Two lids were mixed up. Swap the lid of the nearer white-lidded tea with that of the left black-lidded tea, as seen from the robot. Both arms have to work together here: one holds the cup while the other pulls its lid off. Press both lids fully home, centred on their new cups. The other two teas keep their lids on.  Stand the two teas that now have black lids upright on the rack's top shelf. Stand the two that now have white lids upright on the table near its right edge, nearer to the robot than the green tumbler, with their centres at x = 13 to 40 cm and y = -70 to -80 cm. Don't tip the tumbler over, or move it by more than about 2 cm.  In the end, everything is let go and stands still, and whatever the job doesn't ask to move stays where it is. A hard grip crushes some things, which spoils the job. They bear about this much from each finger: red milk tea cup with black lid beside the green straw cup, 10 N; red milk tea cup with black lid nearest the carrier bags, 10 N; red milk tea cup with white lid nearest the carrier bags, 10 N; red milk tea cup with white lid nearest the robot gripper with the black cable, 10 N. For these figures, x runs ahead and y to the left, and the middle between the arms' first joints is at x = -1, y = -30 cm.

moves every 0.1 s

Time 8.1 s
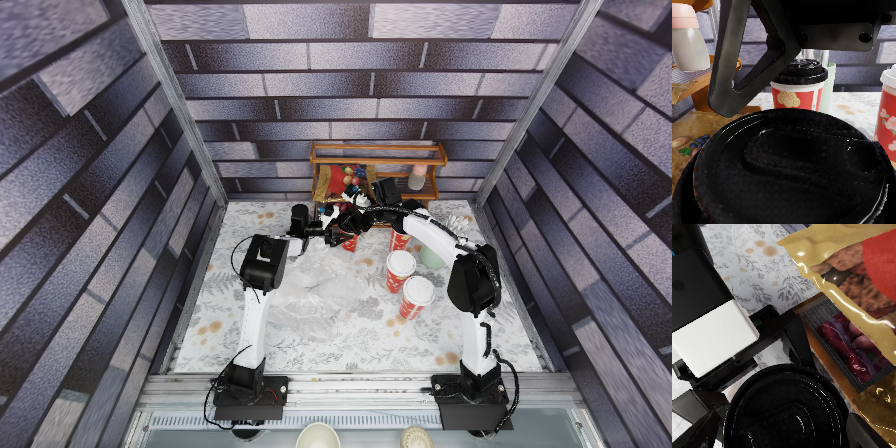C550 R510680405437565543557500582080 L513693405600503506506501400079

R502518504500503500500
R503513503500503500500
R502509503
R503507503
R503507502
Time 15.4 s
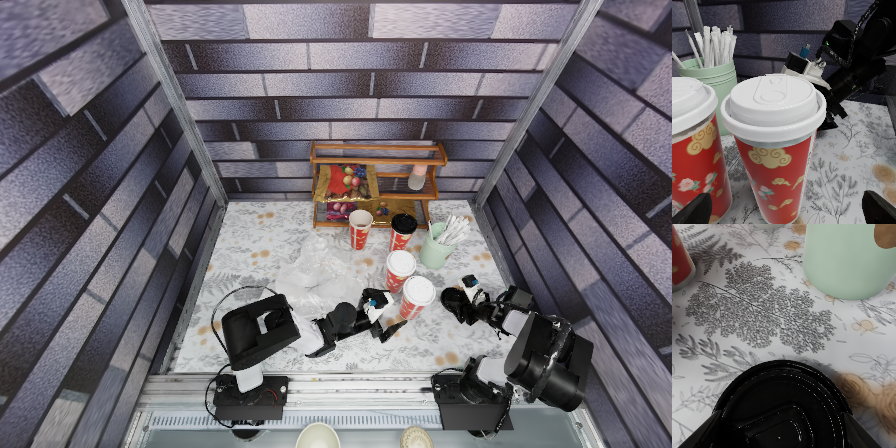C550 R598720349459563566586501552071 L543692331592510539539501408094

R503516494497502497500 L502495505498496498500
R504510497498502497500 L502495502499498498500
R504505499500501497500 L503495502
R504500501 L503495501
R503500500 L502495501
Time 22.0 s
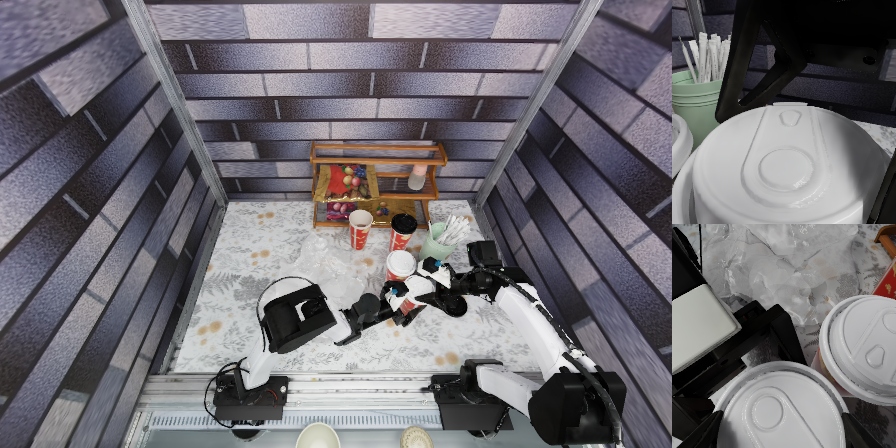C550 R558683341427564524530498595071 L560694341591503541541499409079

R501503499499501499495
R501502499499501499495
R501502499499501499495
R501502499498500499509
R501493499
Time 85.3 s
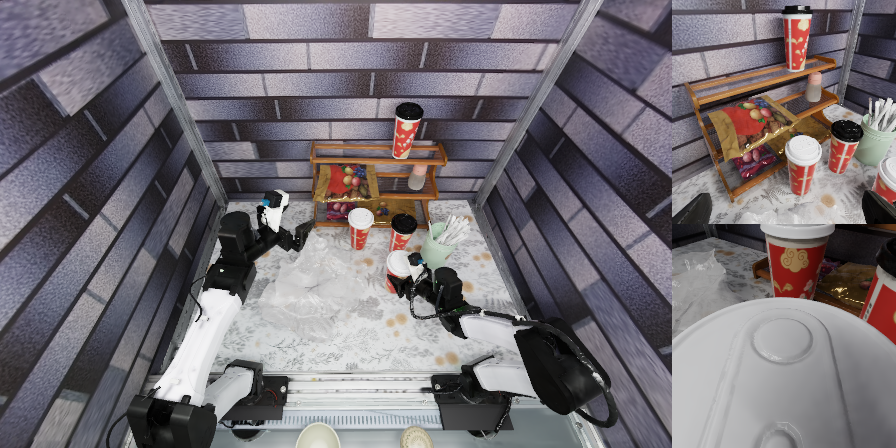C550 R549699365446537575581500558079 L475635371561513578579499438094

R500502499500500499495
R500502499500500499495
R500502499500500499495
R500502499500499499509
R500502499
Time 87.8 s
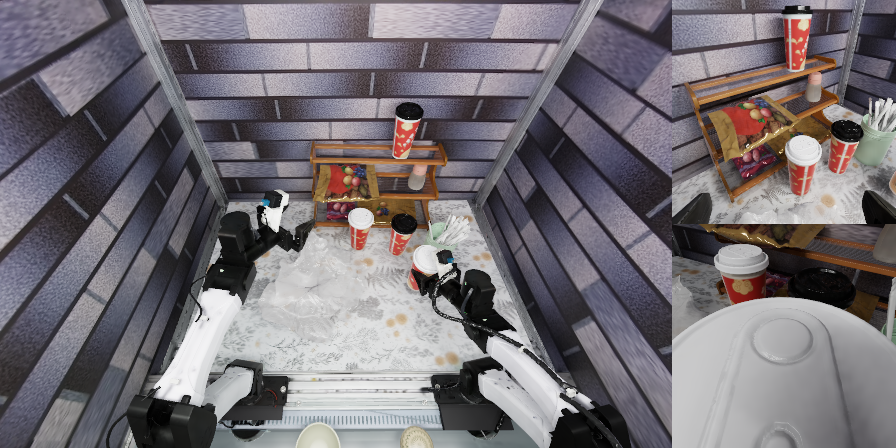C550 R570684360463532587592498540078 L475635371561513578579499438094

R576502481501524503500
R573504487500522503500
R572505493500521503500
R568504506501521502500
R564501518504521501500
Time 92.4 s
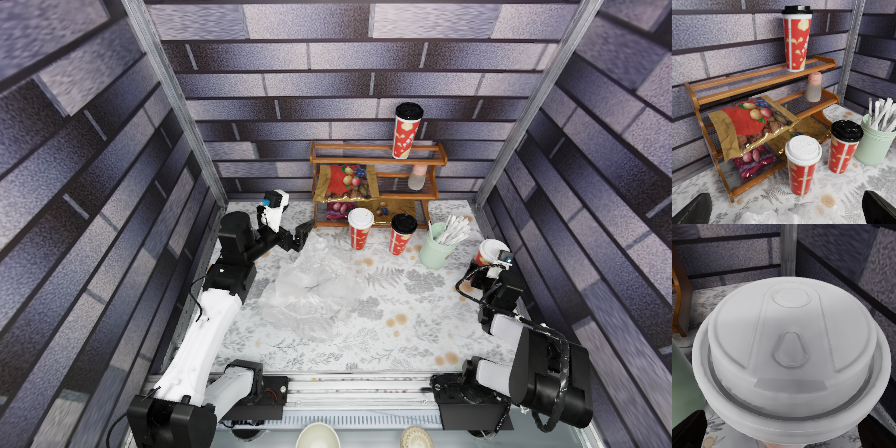C550 R623695367533533588594500465094 L475635371561513578579499438094

R453502480495496501500
R438510490492494502500
R434514491490496502500
R433513495491497501500
R437508501493499500500
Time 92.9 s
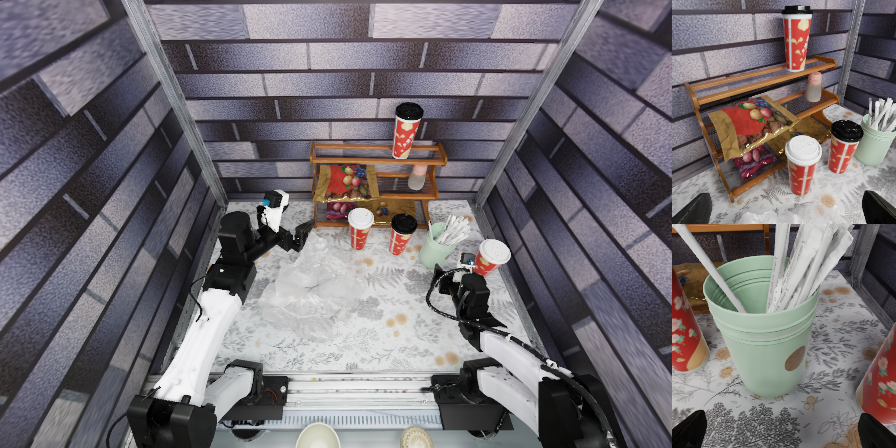C550 R590697365513539591599501486094 L475635371561513578579499438094

R441499512497499499500
R442490522501499499500
R440485528504497500500
R437481532506495501500
R434479537507492502500
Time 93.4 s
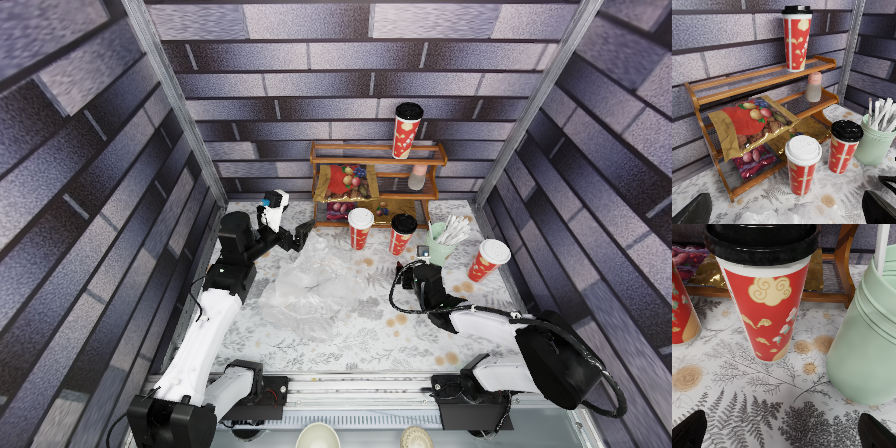C550 R560699373500544590600498501094 L475635371561513578579499438094

R432478540507491503500
R434479541506490503500
R435481540506488502500
R443484534505488501500
R449487529504488500500
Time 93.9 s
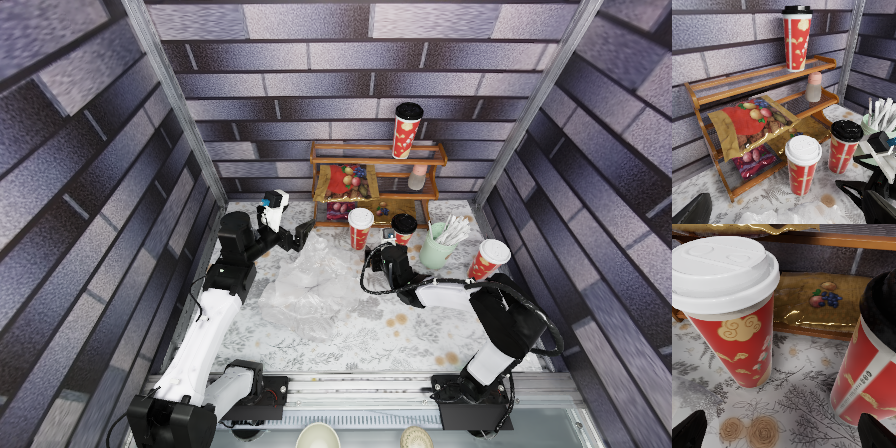C550 R535695388486539591599501515094 L475635371561513578579499438094

R461489521503490500500
R470490517503492500500
R482492510502495499500
R489494507502497499500
R493494504
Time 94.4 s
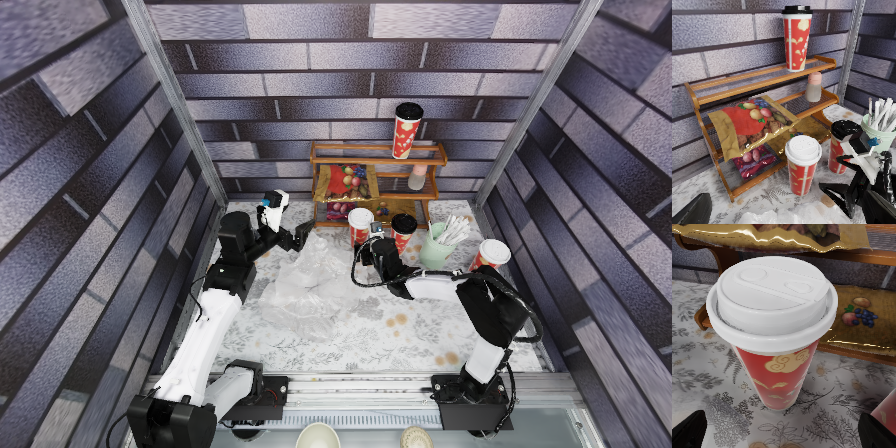C550 R527694392480538590598501522094 L475635371561513578579499438094

R494494504
R495494504
R495494504
R496495503
R498497502
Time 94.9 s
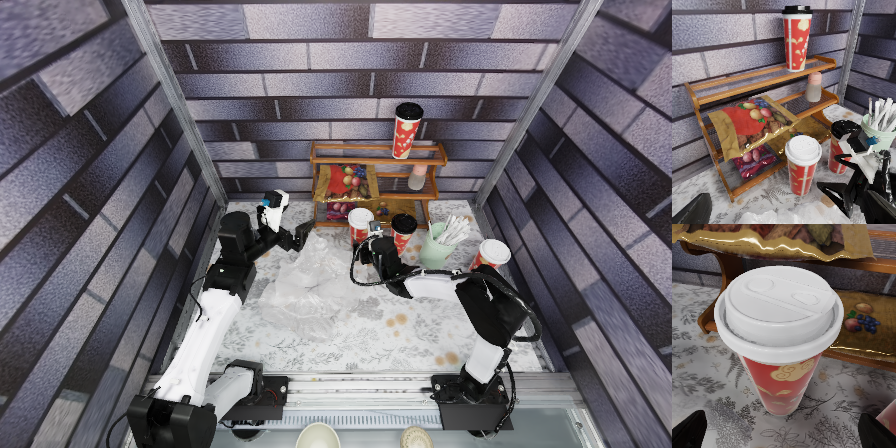C550 R526693393479537590597500523094 L475635371561513578579499438094

hold
hold
hold
hold
R498504510
R496509521
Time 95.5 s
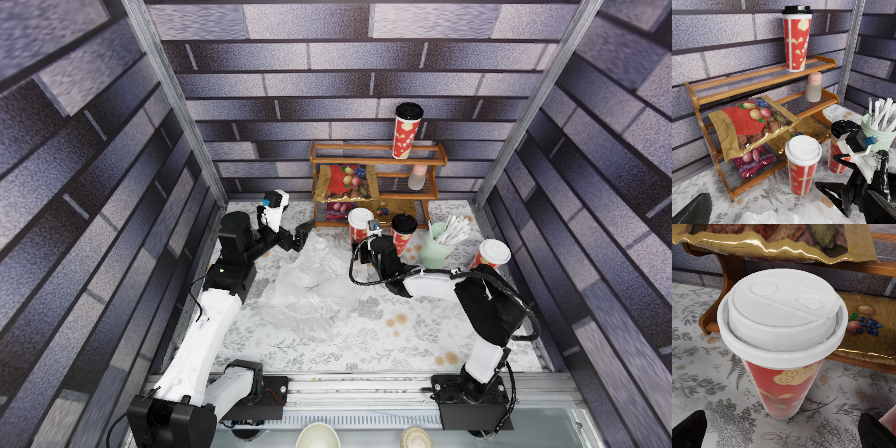C550 R524693394478537590597500523094 L475635371561513578579499438094

R494512531
R495513536
R498508535
R498503532
R498501525
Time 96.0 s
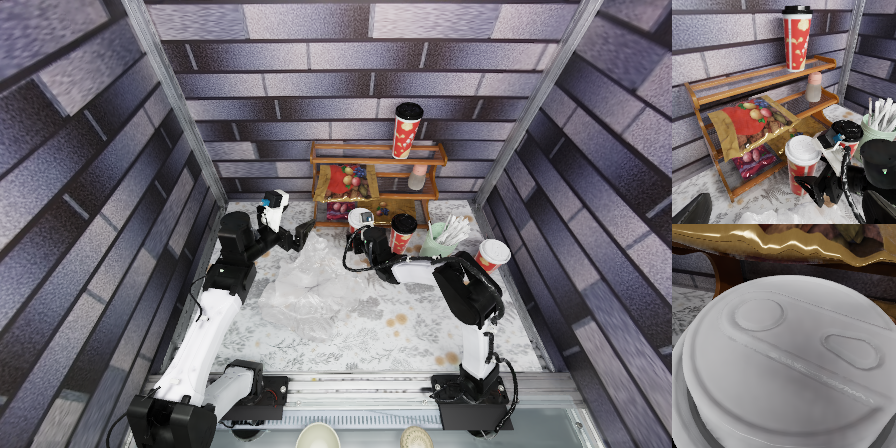C550 R521698407478537590597500523094 L475635371561513578579499438094

R499501521
R502503513
R504505507
R506505502
R506505502
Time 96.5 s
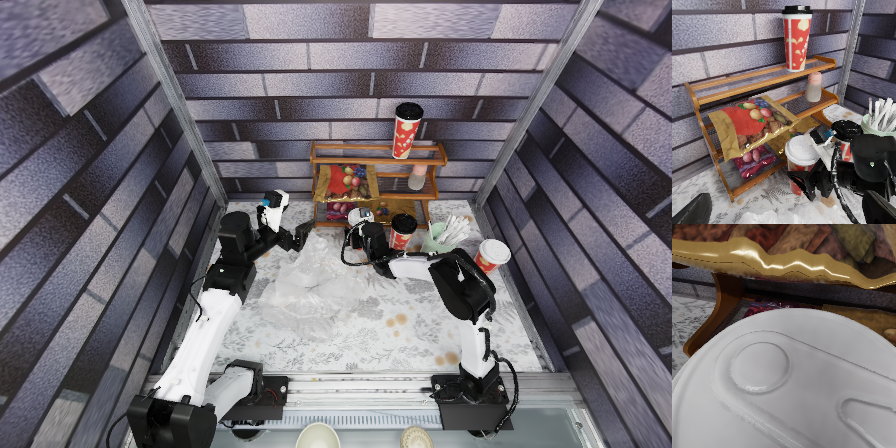C550 R519697411477535591597501524094 L475635371561513578579499438094

R506505502
R506505502
R506505501498501499495
R504504501499500499495
R502502500499500500495
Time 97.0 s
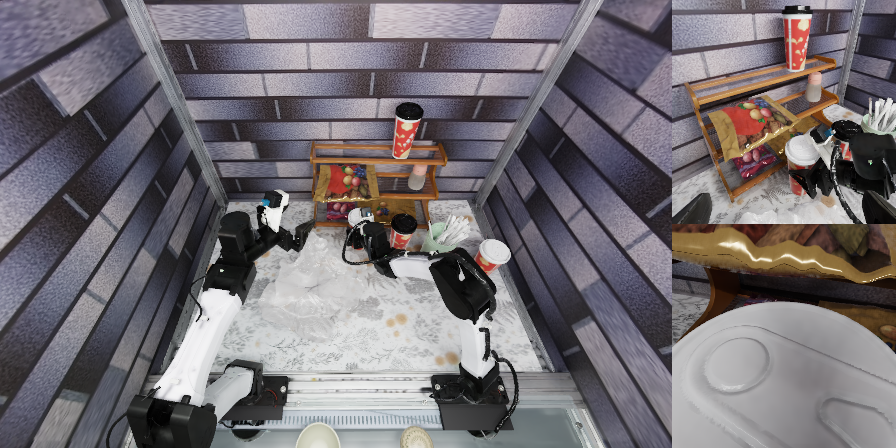C550 R521698411478537590597500524090 L475635371561513578579499438094

R500501500500500500495
R500501499500500500495
R500501499500500500495
R500500499500500500495
R500500499500500500495
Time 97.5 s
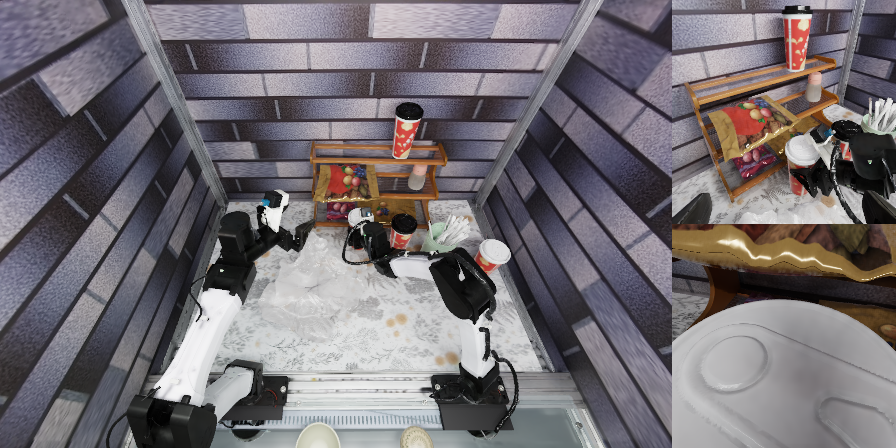C550 R521698411478537590597500524081 L475635371561513578579499438094

R500500499500500500495
R500500499500500500495
R500500500500500500495
R500500499500500500495
R500500500500500500495
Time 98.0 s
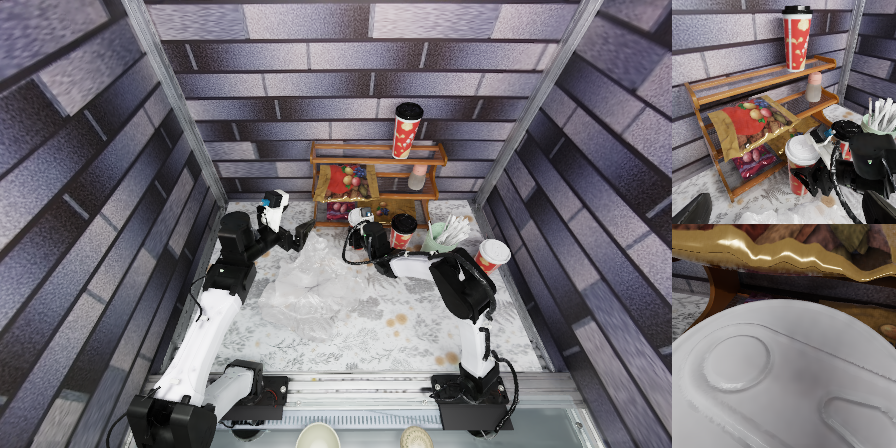C550 R521698411478537590597500524078 L475635371561513578579499438094

R500500500500500500509
hold
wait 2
R500488498
R501476497
R503464493
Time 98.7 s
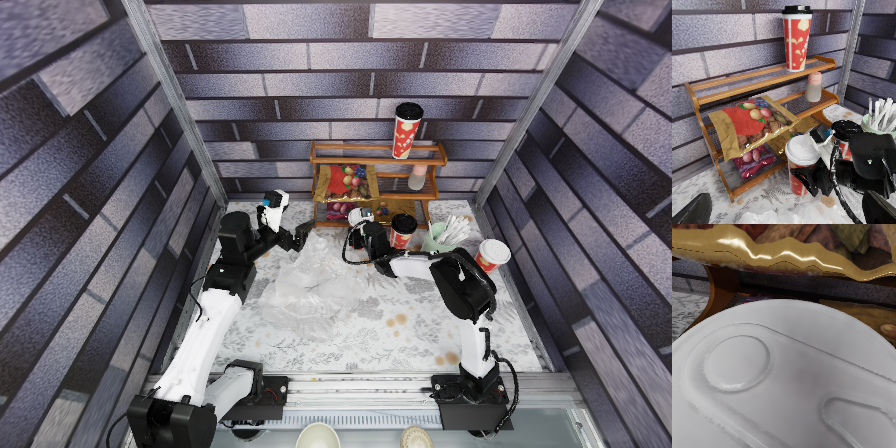C550 R521698411478539590597499524078 L475635371561513578579499438094

R506453489500501500500
R514453477502504502500
R521458468504507503500
R533472450504512502500
R541485438503515501500
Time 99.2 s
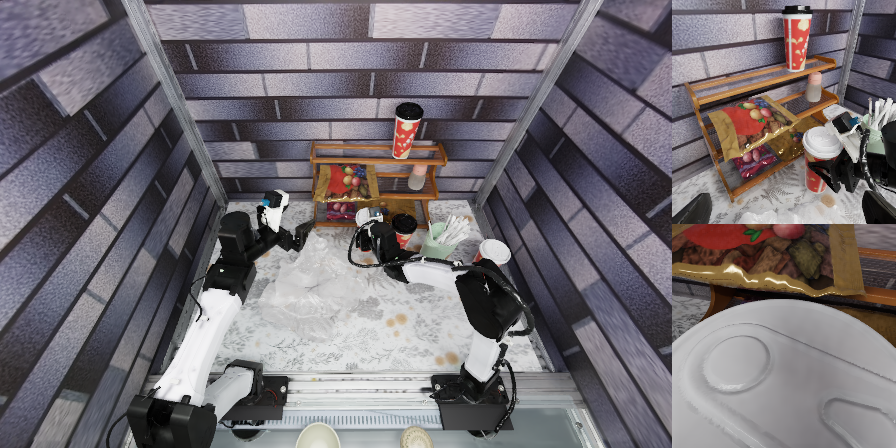C550 R528688399483539590598499519078 L475635371561513578579499438094

R550489434504517502500
R556484437505519503500
R564481444507521504500
R568482448507521504500
R574489452505521502500
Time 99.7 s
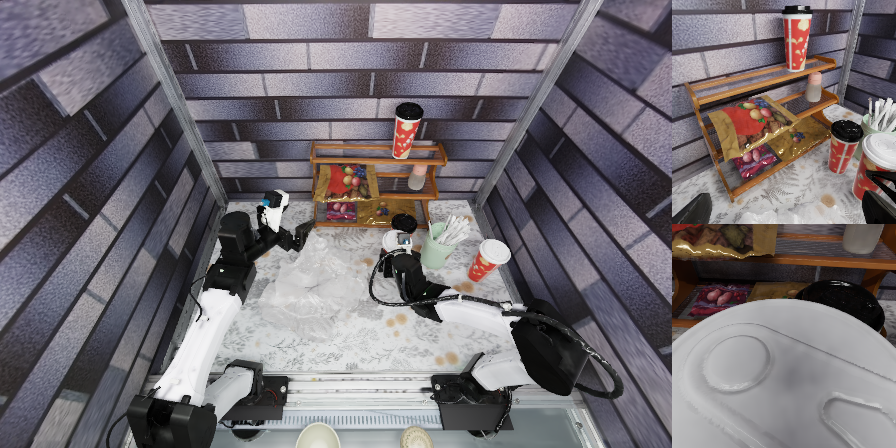C550 R549686374499536593600499501078 L475635371561513578579499438094

R577495454503520501500
R580497459502520500500
R584500462501519499500
R587502468501519498500
R586505471499518497500
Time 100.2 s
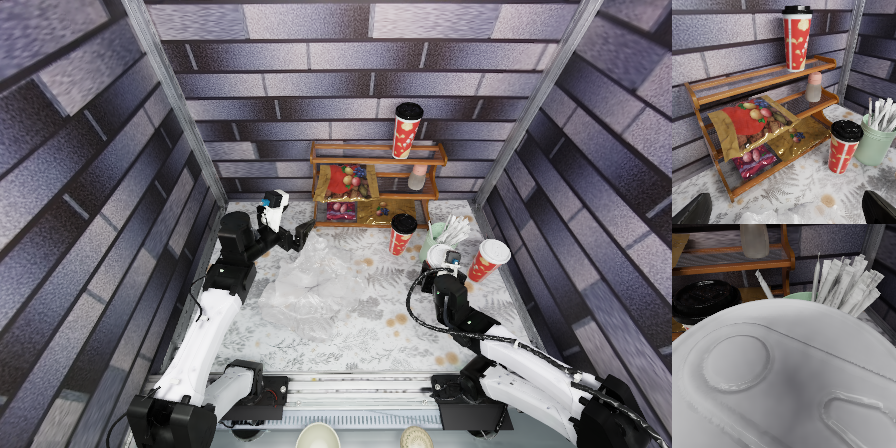C550 R581682359521530593597504477078 L475635371561513578579499438094

R583509476498515497500
R578512481496511496500
R572515487496508496500
R565515494496504497500
R551513500498499498500
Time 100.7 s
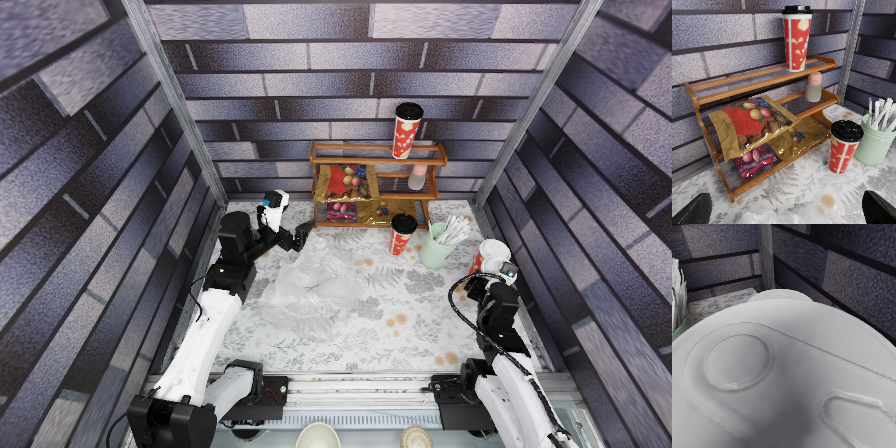C550 R619686350549532581586500449078 L475635371561513578579499438094

R542504506502496498500
R525501509504493498500
R516499510506493497500
R505501507505493497500
R500504505504495498500
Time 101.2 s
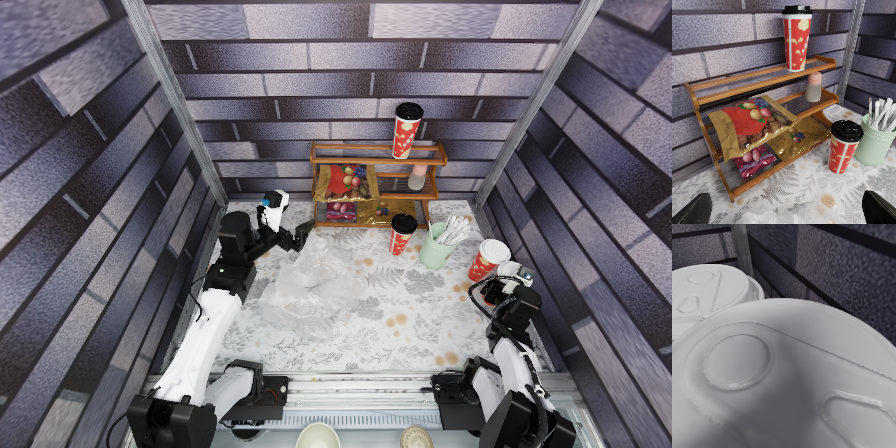C550 R631693351548537579586500448078 L475635371561513578579499438094

R497506502503496498500
R497510500502497499500
R497512498501498499500
R498511498501499499500
R498504500
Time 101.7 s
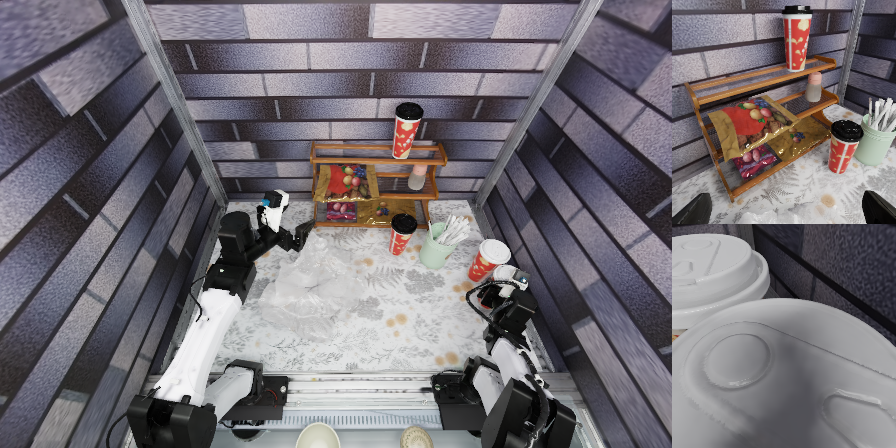C550 R631698351546538580587500450078 L475635371561513578579499438094

R498503499
R498502499
R499503498
R498504498
R498504497
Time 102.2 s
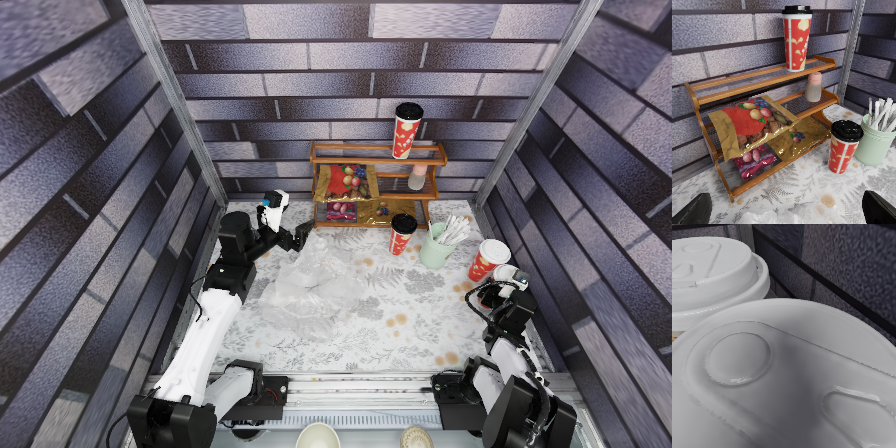C550 R631698351547536581587500450078 L475635371561513578579499438094

R498504498
R498504498
R498504499
R498504499
R499504498
R500504498
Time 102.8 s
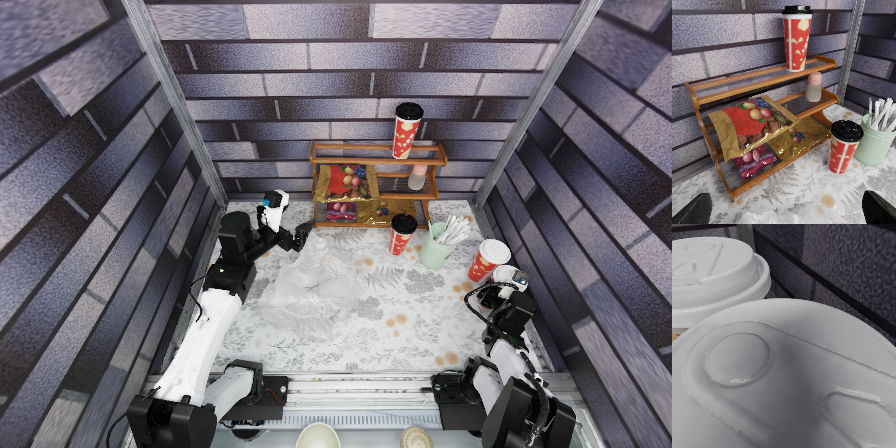C550 R631698351547536581587500450078 L475635371561513578579499438094

R500503499
R499503499
R499503499
R499503499
R499503499
R499503500
R499503500
R499503500
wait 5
R500501499500500501517
R500500499500500501517
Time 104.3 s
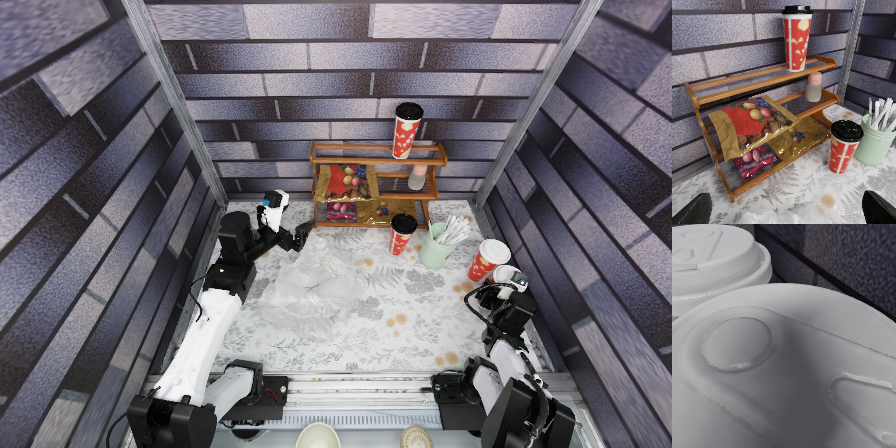C550 R630700350545540580587500451089 L475635371561513578579499438094

R501496501502500499510
R503489504504500497500
R504486505506500497500
R504486504506501497500
R497482493503501498500
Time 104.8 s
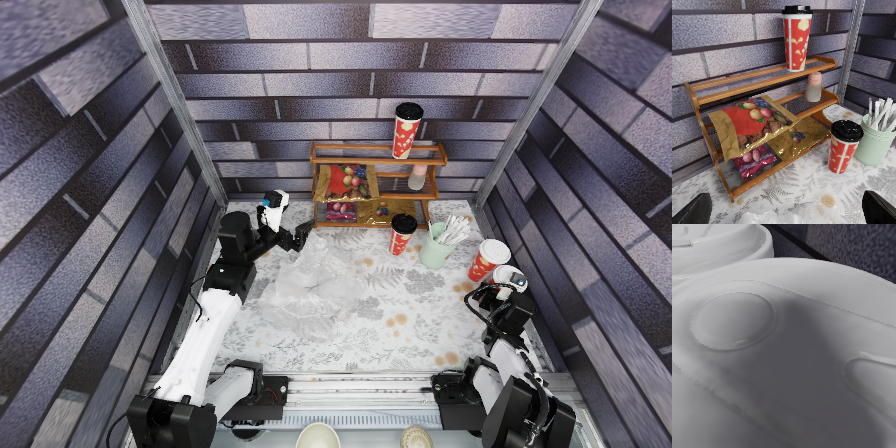C550 R630701350545540580587500451094 L475635371561513578579499438094

R490481481500501500500
R480482469496501502500
R474490463491501505500
R461505472488503507500
R451519481487506508500
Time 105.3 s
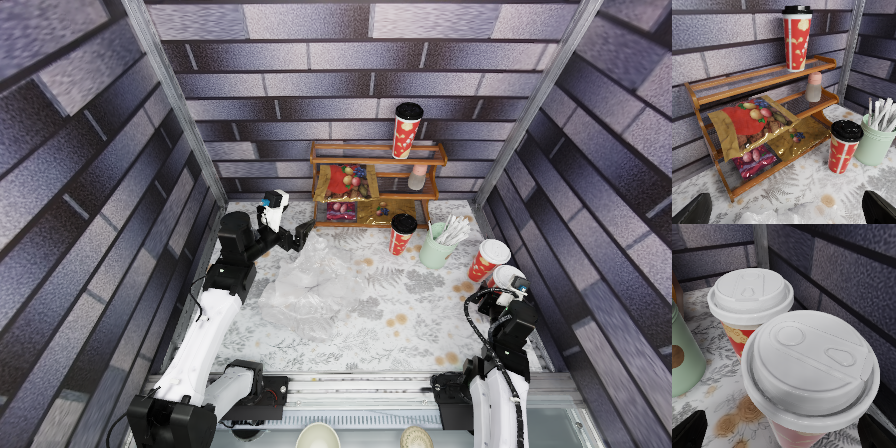C550 R617689343540534585590502456094 L475635371561513578579499438094

R440526494489510506500
R447520498495520501500
R458507512503527496500
R464494528513529494500
R463483545524525497500
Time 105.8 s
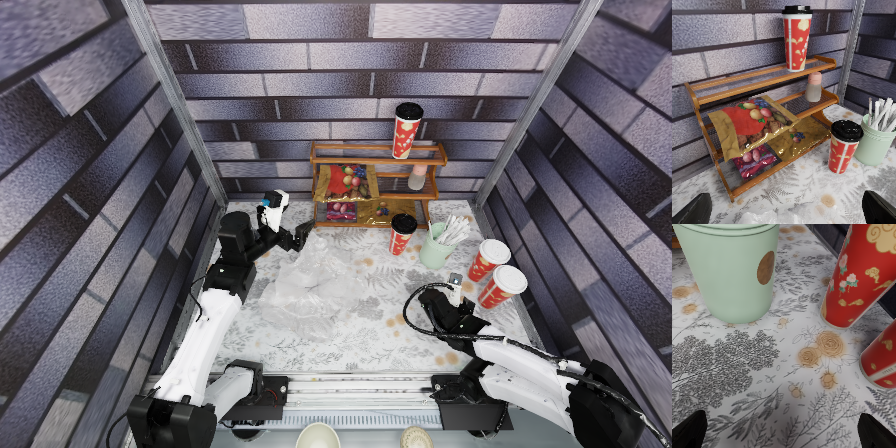C550 R587706348543550575589487457094 L475635371561513578579499438094

R454478556529518500500
R447478561529511502500
R444483563526507500500
R445488560522505498500
R446491558519504497500
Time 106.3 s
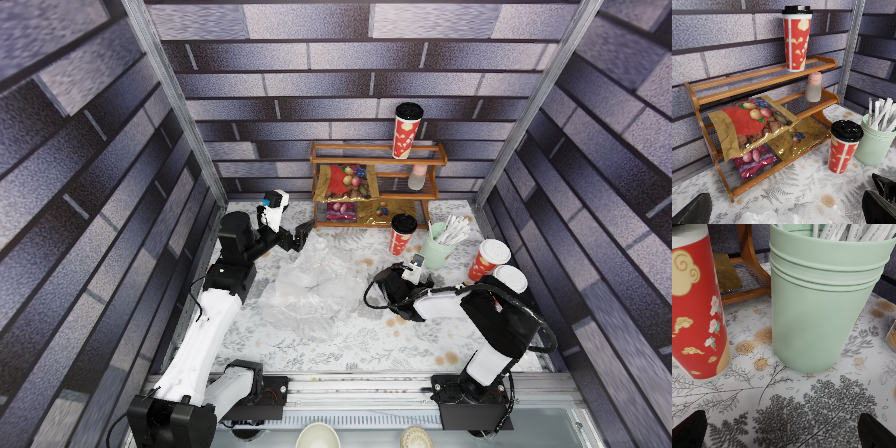C550 R565707372550532581585498448094 L475635371561513578579499438094

R453491549516503496500
R461491541513503495500
R473491528510503494500
R479492521507503494500
R489493510505503494500
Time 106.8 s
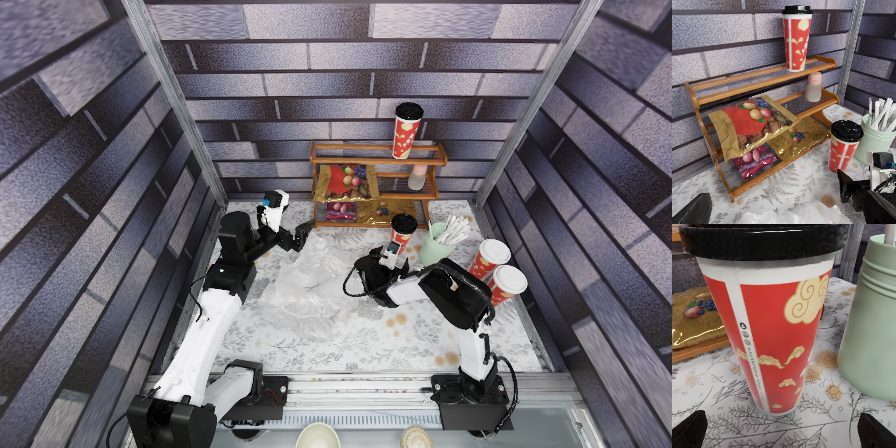C550 R551707387550521584586503448094 L475635371561513578579499438094

R495494504503503495500
R499495499502503496500
R500497498501503496500
R500498498500503496500
R500498498500503496500
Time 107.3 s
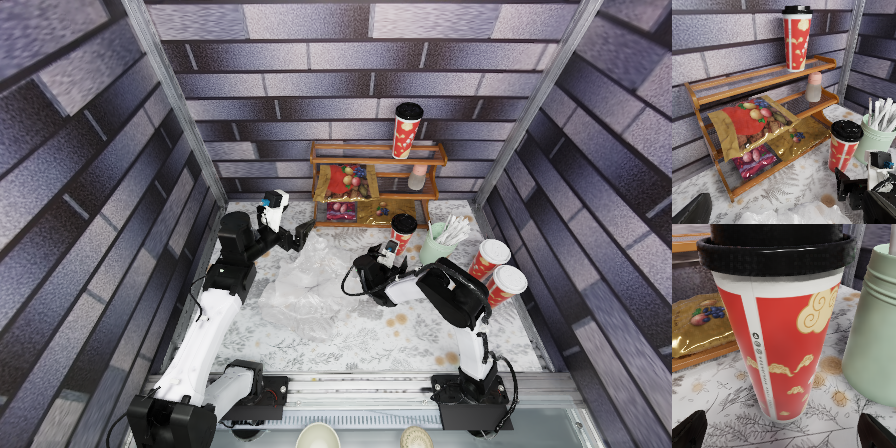C550 R551705388551519584585503448094 L475635371561513578579499438094

R500499498500502496500
R500501498499502496500
R501502498499501497500
hold
hold
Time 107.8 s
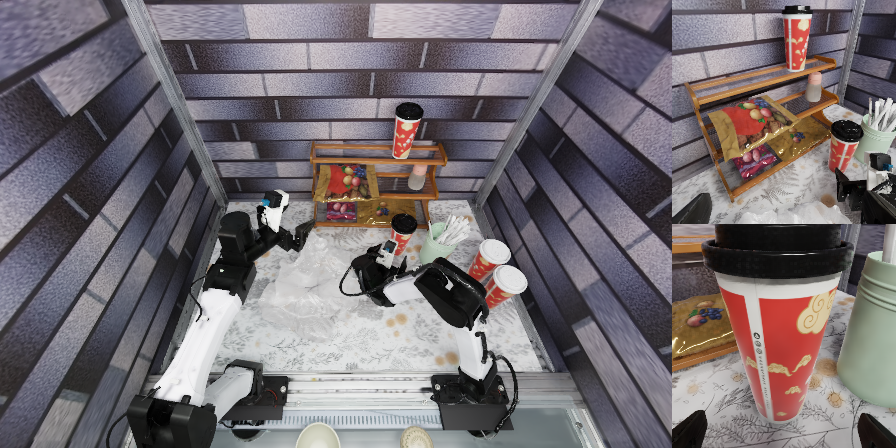C550 R551705388553517583584500446094 L475635371561513578579499438094

hold
hold
R505506509502500499495
R510512518505500497495
R516517528508500496495
R522517533510500495495
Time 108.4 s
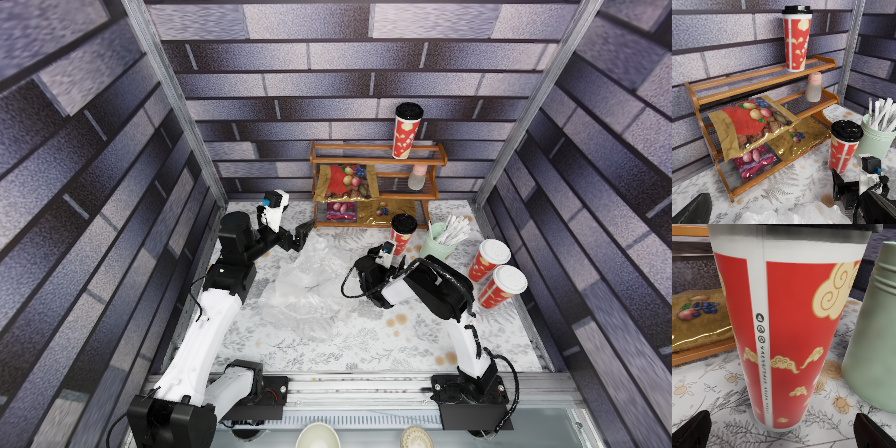C550 R553712392555512583584496445088 L475635371561513578579499438094

R520506533512499497495
R513494532513496500500
R506484530513495502500
R504482527512495502500
R502487518509495502500
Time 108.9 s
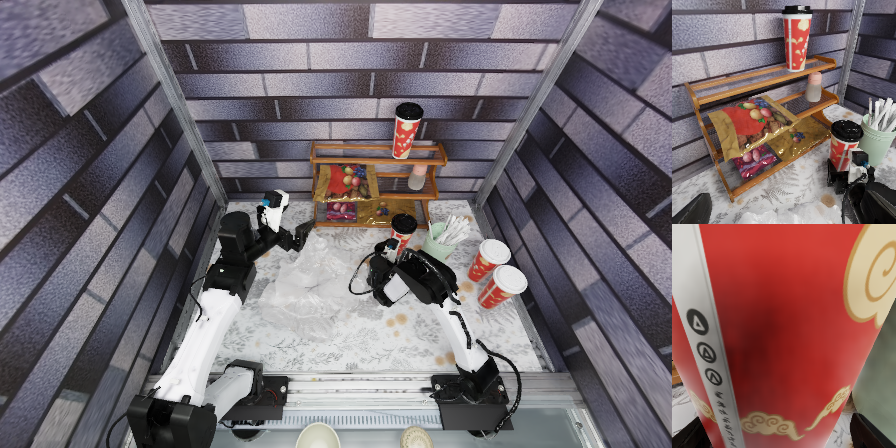C550 R560714402557502582582497443085 L475635371561513578579499438094

R500492511506495501500
R498494506504495501500
R497495505503495501500
R498497505503496501500
R498498505502496501500
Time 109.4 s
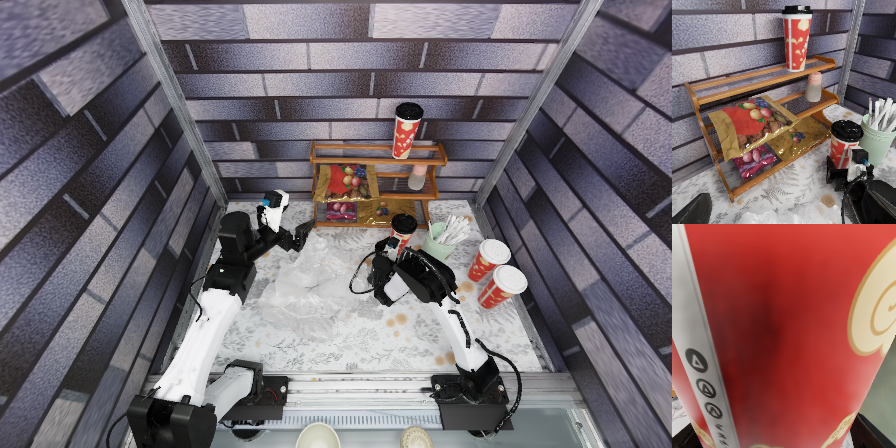C550 R560713403556500583583499444085 L475635371561513578579499438094

R499499504502497501495
R500499503501498501495
R500499502501499501495
R500500501500499500495
R500500500500500500495
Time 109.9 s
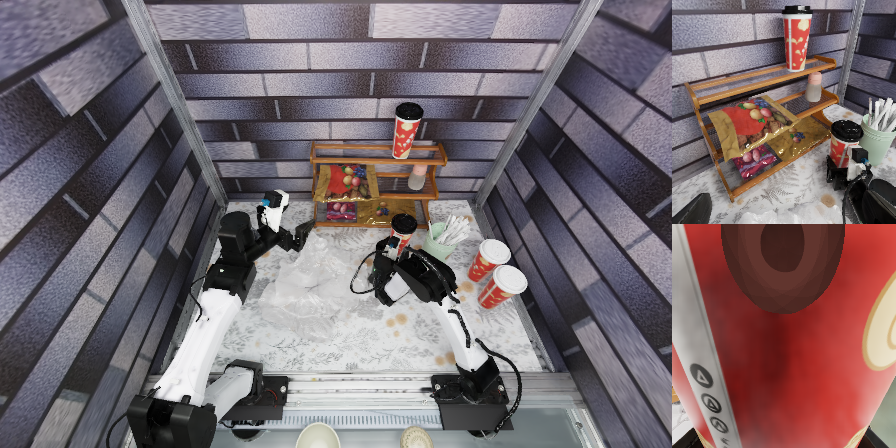C550 R560713404553499585585500447076 L475635371561513578579499438094

R501500500500500500495
R501501499500501500495
R501501499500501500495
R501501499500501500495
R501500499500501500495
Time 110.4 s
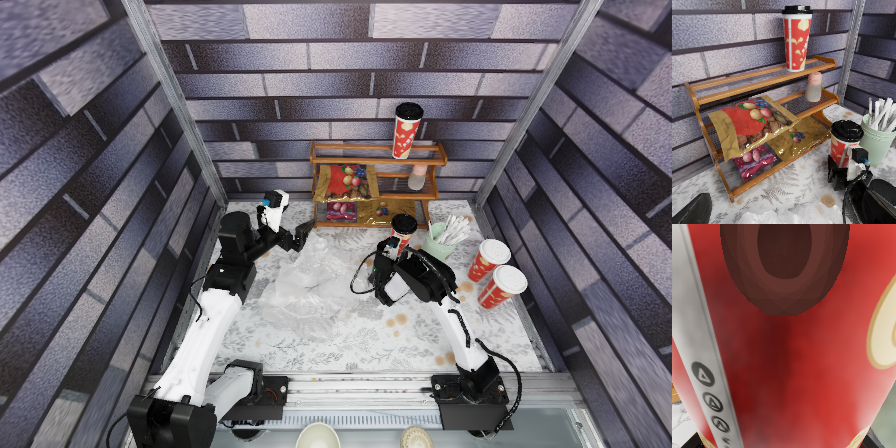C550 R560713404553499585585500447068 L475635371561513578579499438094

R500500499500500500495
R500500500500500500495
R500500500500500500495
R500500500500500500509
hold
